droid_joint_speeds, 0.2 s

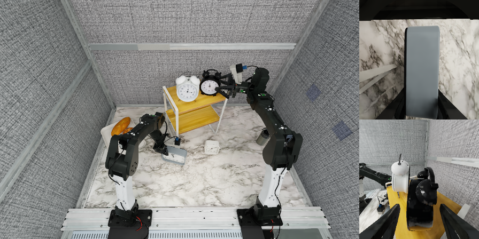R joints 2 119 116 5 -75 2, 508 -119 399, 22 98 0, 98 -22 0, 76. L joints -16 113 86 -68 25 88, 316 137 81, -18 -39 -90, -97 25 9, 45. Camera -120 72 880, 64 0 -77, -1 -100 0

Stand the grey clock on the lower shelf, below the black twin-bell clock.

[-0.17, -0.24, -0.35, 0.15, -0.11, -0.08, 0.17, 0.07, -0.26, -0.03, -0.07, 0.33, -0.18, 1.00]
